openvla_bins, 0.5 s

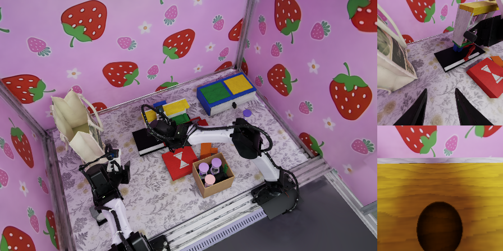R -124 -10 1147, -30 -39 87, 93 -32 18, 43. L -274 157 1027, 8 -44 89, 100 7 -6, 50. Camera 1096, -1 -56 -83

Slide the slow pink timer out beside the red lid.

142 121 130 130 124 128 113 128 128 128 128 128 128 140
